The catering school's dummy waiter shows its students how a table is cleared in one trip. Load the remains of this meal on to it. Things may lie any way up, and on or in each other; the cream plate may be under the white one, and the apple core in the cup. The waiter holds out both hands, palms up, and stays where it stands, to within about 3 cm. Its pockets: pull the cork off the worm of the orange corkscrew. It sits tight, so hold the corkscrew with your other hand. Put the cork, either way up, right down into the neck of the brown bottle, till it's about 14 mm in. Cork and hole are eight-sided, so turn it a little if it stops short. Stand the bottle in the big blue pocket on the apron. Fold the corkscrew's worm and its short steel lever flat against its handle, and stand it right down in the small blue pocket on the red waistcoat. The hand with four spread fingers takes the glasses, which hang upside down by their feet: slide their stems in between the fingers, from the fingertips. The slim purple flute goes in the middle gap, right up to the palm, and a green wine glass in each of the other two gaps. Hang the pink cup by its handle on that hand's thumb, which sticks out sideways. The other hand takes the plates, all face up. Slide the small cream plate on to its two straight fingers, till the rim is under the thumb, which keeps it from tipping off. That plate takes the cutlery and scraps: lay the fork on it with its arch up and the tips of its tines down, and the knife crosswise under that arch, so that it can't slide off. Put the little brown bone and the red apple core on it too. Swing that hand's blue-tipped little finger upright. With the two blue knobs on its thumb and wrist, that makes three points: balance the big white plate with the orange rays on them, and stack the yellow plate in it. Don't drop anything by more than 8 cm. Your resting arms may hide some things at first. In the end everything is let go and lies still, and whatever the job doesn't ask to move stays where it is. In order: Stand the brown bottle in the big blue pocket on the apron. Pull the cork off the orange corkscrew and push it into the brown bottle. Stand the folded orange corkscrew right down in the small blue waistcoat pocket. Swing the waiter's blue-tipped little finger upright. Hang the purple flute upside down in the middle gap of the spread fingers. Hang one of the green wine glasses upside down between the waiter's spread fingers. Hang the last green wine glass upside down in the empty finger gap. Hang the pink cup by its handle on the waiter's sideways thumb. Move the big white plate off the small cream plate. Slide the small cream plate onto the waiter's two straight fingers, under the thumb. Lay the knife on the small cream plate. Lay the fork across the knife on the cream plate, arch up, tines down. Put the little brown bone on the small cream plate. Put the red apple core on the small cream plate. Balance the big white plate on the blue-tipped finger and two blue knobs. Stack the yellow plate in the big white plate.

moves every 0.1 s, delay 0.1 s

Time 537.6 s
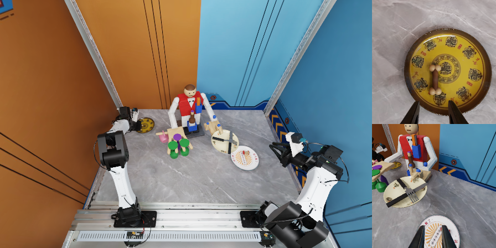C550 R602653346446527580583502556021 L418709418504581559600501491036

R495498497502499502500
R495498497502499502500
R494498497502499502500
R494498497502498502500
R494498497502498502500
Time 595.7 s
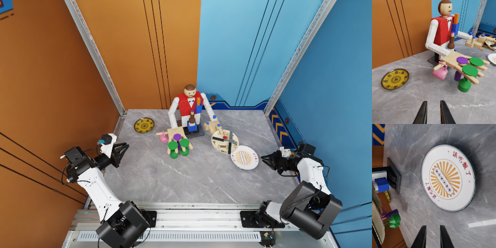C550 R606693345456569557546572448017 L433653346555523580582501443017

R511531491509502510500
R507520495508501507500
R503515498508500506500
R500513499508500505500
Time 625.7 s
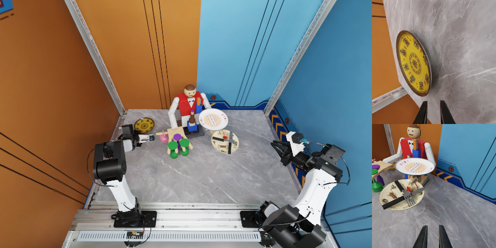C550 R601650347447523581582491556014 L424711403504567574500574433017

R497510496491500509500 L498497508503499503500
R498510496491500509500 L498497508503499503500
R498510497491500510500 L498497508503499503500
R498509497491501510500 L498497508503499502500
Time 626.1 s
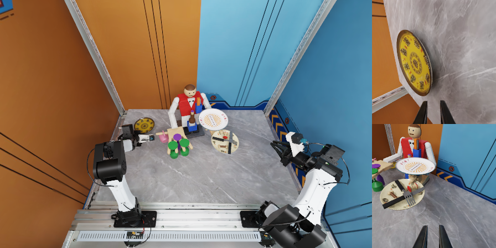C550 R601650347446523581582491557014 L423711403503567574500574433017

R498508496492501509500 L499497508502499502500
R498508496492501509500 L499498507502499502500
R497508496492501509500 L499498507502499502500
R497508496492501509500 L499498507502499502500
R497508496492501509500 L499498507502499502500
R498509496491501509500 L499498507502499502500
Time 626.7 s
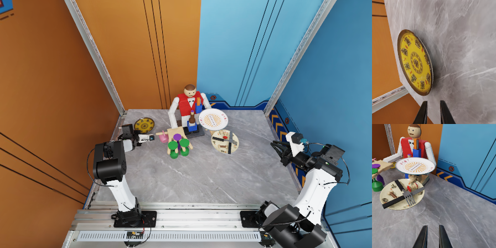C550 R601650347446523581582491557014 L423711403503567575500575433017

R498510497491501510500 L499498506502499502500
R498509497492500509500 L499498505
R498509497492500509500 L499498503
R498509497492500509500 L499499502
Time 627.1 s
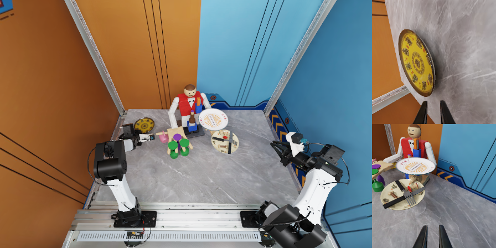C550 R601650347446523581582492557014 L423711404502566575499575434017

R498508497493501508500 L499499502
R498507497493501507500
R498507497494501507500
R498507496494500507500
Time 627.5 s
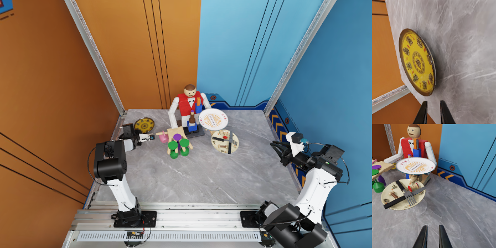C550 R601651347446523581582494557014 L423711405501566575499575434017

R497507496494500507500
R497507496493500507500
R497507497493500507500
R497507497493500507500
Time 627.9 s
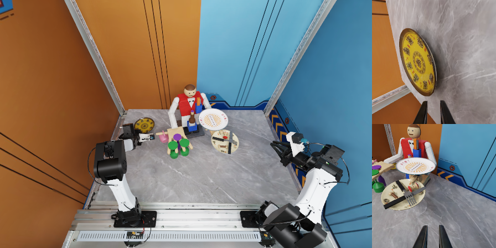C550 R601651347446523581582494557014 L423710405501565576499576435017

R498507497494500507500
R498507497494500507500
R497507497493500507500 L502507508
R498507497493500507500 L504512514500498500500
R498507497493500507500 L504514515
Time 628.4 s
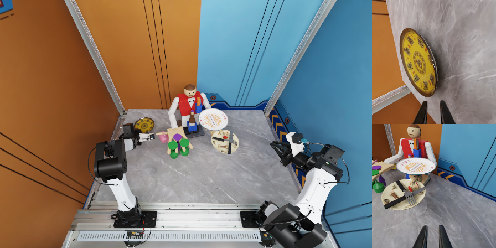C550 R601651346446523581582494557014 L423711406501565576499576435017

R498507497494501506500 L503513513
R498506497494501506500 L499508512
R498506497494500506500 L497505512502497499500
R498507497494500507500 L498503508
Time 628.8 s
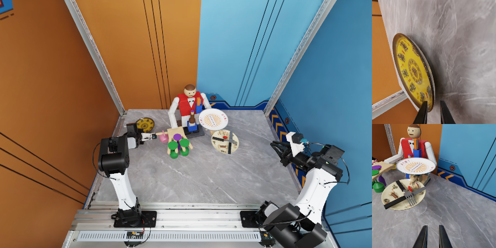C550 R601651347446523581582494557014 L424716411500566575498575434017

R498507497493500507500 L499504506
R498507497493501507500 L500504506
R498507497493501507500 L500505507
R498507497494501506500 L500505507
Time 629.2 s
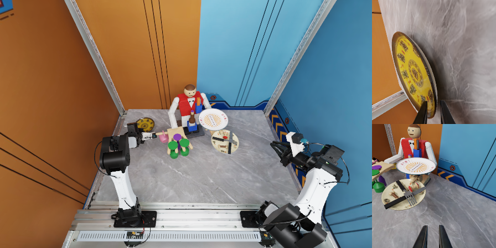C550 R601651346446523581582494557014 L424717413499565576499576435017

R498507497494500506500 L500506507
R498507497494500506500 L500504504
R498507497493500506500 L500502502
R498507497493501507500
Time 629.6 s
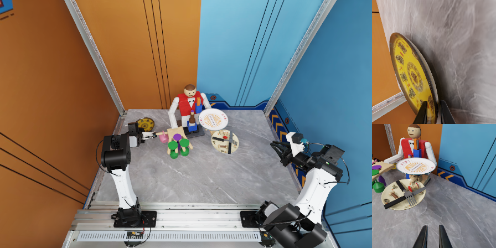C550 R601651346446523581582494557014 L424719415499565576499576435017

R498507497493501507500
R498507497494501507500
R498507497494501506500
R498507497494500506500
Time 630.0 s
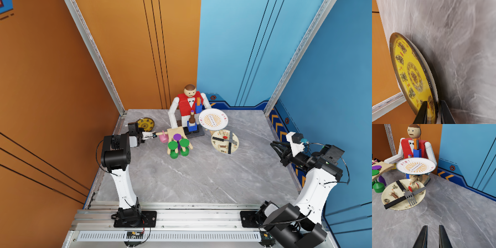C550 R601650347446523581582494557014 L424719415499565576500576435017

R498508497493500507500
R498508497493500507500
R498508497493500507500
R498507497493501507500
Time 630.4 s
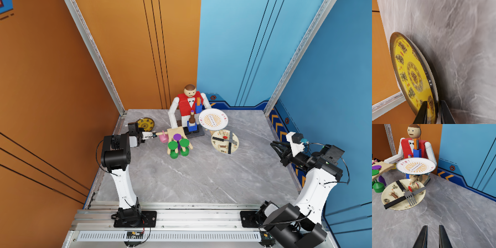C550 R601651347446523581582494557014 L424719415499565576501576435017

R498507497493501507500
R498507497493501507500
R498507497494500506500
R498507497494500506500
R498507497494500506500
R498507497494501506500
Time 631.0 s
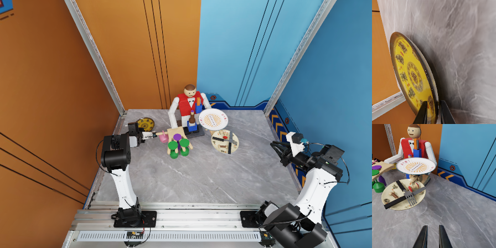C550 R601651347446523581582494557014 L424719415499565576501576435017

R498507497493501507500
R498506497494501506500
R498506497494501506500
R498506497494501506500
R498506497494501506500
R498506497494501506500
R498506497494500506500
R498506498495500505500
R499505498496500504500
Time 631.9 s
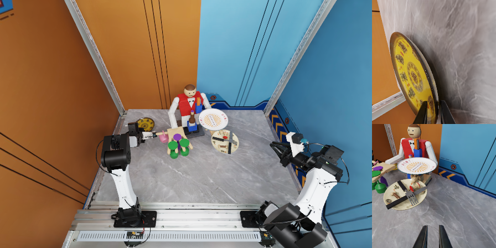C550 R601651346445524580582498557014 L424719415499565576501576435017

R499502499498500502500
R499502499
hold
hold
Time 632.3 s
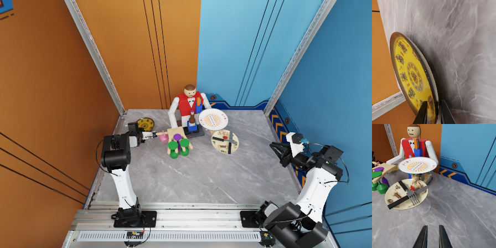C550 R601652346445524580582500557014 L424719415499565576501576435017

L501500500499501500484
L500500500499501500484
L500500500500501500495
hold
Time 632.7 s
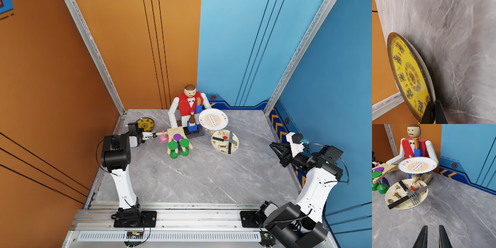C550 R601652346445524580582501557014 L424720415499565576501576435005

L500498501
L500498501
L500498501
L500498501
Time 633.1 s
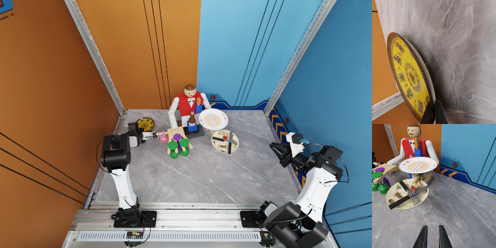C550 R601652346445524580582502557014 L424720415499565576500576435005

L501498501
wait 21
L499487500
L499475500
L501457500
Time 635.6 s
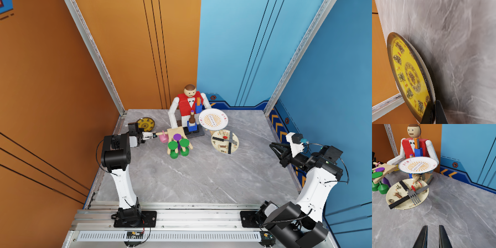C550 R601652346445524580582502557014 L424720415500566575500575434005

L503439500
L510421501502502500496
L517411501503503500496
L525413495501505499496
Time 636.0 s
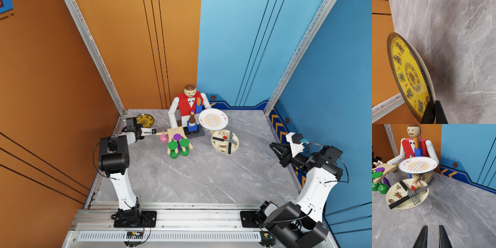C550 R601652346445524580582502557014 L425706416501566575500575434005

L530422486498506499496
L532431477496506498496
L532435471495506498496
L533436465495507498496
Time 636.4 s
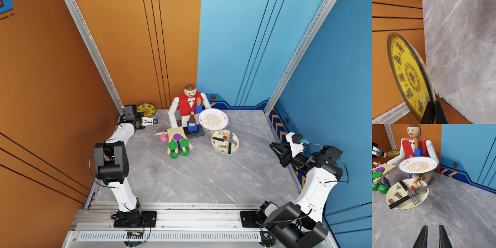C550 R601652346445524580582502557014 L433682415506565576496576435005

L534434462496507498496
L536435458497507499496
L537437455497508499496
L538441452497508499496
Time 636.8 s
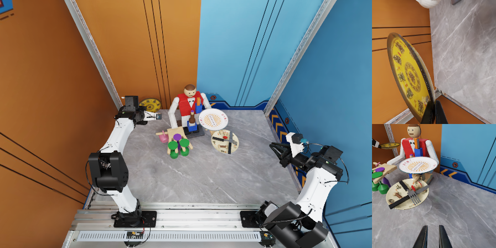C550 R601652346445524580582502557014 L444663407512567573491574434005

L537445450496508499496
L538449447496509499496
L539452446496510499496
L542456445496511499496
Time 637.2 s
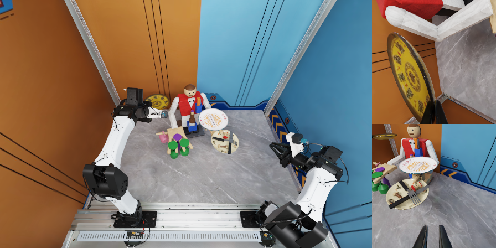C550 R601652346445524580582502557014 L457646396520568571484574434005

L544459446496511500496
L541467452496511500496
L536474459496509500496
L530481466496507501496
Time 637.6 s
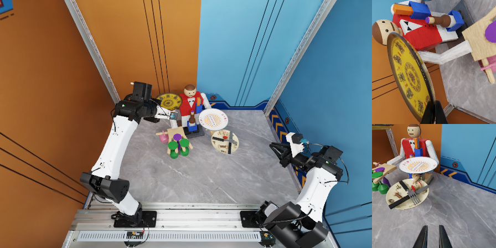C550 R601652346445524580582502557014 L473632383532568566474573437005

L519491477496504501496
L523498485496504502496
L528503490495504502496
L536501491496506502496
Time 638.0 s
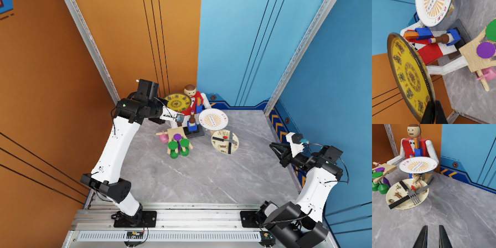C550 R601652346445524580582502557014 L483627376538569562469573439005

L528499492498505501496
L526502495499503501496
L528504499499503501496
L536505504500503501496
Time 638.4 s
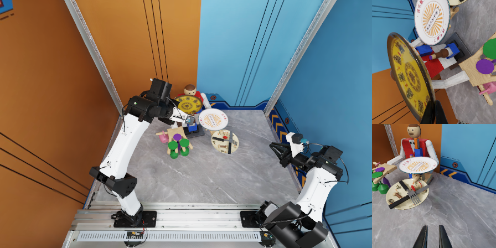C550 R601652346445524580582502557014 L494627374542570557463571441005

L529505503
L527509506500502500496
L526509510502501500496
L534510514504501499496
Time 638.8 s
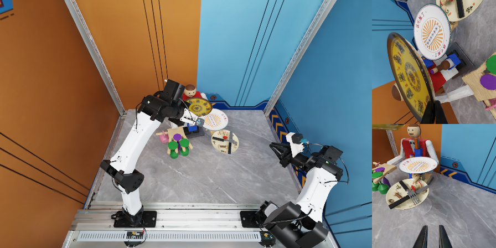C550 R601652346445524580582502557014 L505631375545572553458570442005

L529506512504501498496
L529509515504501498496
L527512518505500498496
L532518521505500498496
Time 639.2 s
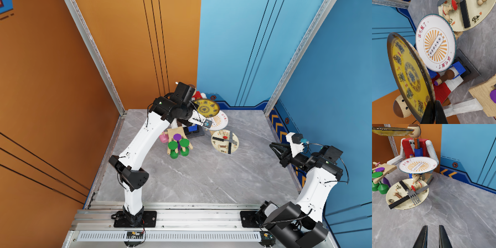C550 R601652346445524580582502557014 L515634377547570553456571445005

L527517516504500499496
L527521518504500499496
L524522519505499498496
L524522520506499498496
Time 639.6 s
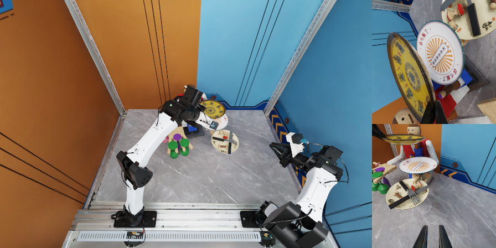C550 R601652346445524580582502557014 L523641381549569553455572447005

L523521519505499498496
L517518515505499498496
L510515511504498498496
L505513507504498498496
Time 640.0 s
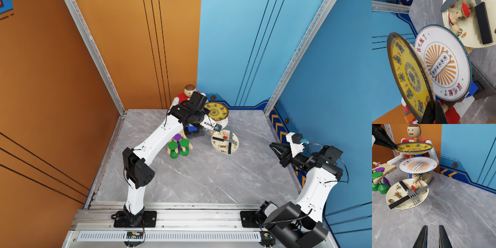C550 R601652346445524580582502557014 L529650385550568553455573449005

L503506505504498498496
L502500504505498497496
L502494503505498497496
L501493502505498497496
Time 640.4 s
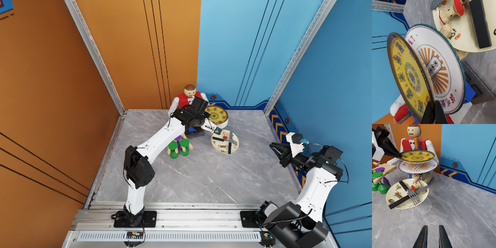C550 R601652346445524580582502557014 L530657387549569553454572448005

L500492501505498497496
L500494500505498497496
L499491499504498497496
L499485498505498497496
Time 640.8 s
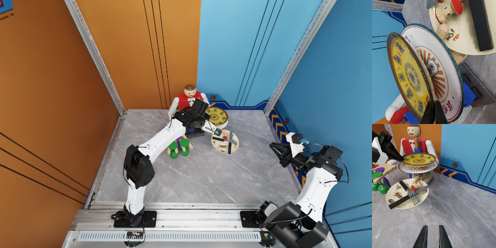C550 R601652346445524580582502557014 L531661387549569553454572448005

L499479498505498496496
L498480498505498497496
L497481497504498497496
L497481497504498497496
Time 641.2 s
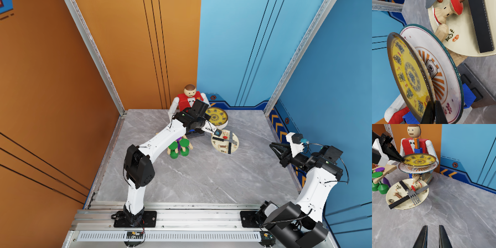C550 R601652346445524580582502557014 L531661388549569553454572448005

L497481497504498497496
L497481497504498497496
L497481497504498497496
L497482498504499497496
L498487499503499498496
L499494500
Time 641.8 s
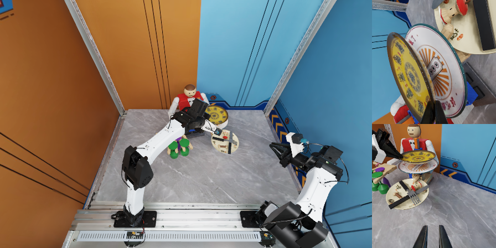C550 R601652346445524580582502557014 L531657387550566556456575450005

hold
L500504500
L500504500
L500504500
L500503501
L500503501
L500503500
L500503500
L500503500
L501503500
L501503500
L500503500
L500503501
L500502501
L500502501
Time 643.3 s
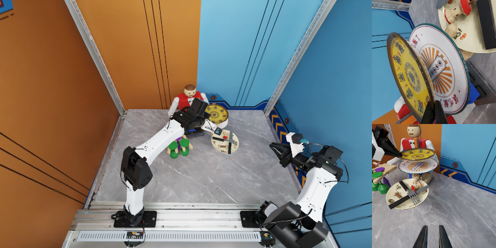C550 R601652346445524580582502557014 L531656387550565556457576451005

L500502501
L500505501
L500508502
L501509502
L501509502
L501507502500499500496
L501507502
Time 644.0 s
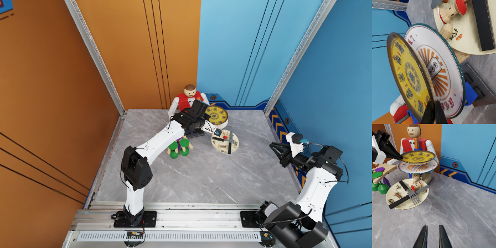C550 R601652346445524580582502557014 L531659387550566556457575450005

L501508502
L501509502
L501508502
L501507501
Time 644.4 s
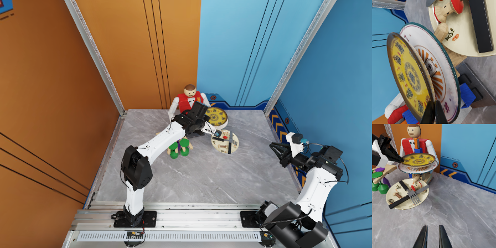C550 R601652346445524580582502557014 L531662387549567556456574449005

L501505502
L501505501
hold
L501498501
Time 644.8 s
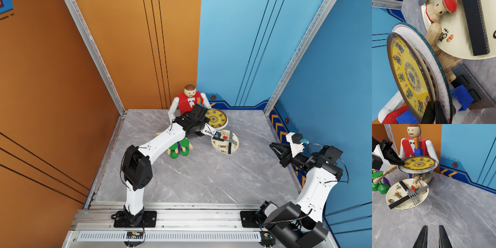C550 R601652346445524580582502557014 L531665387549567556456574449005

L500497501
L500497500
L499497500
L499498500
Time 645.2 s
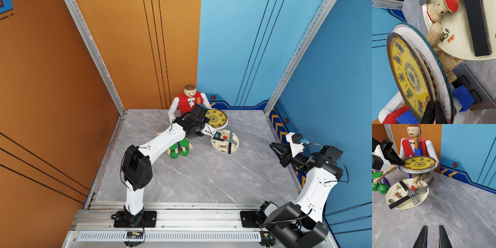C550 R601652346445524580582502557014 L531665387549567556457575449005

L499497500
L499497500
L499497500
L499497500
L499497500
L500497500
L500498500
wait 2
L500500500500499501514
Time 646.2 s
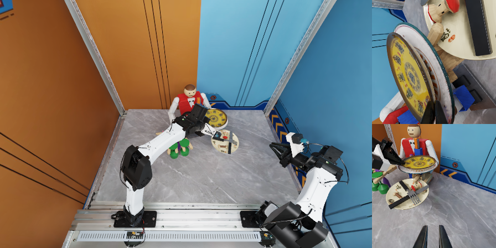C550 R601652346445524580582502557014 L531665387549566556457575450005

L500499500500499500506
hold
L499503499
L499507499
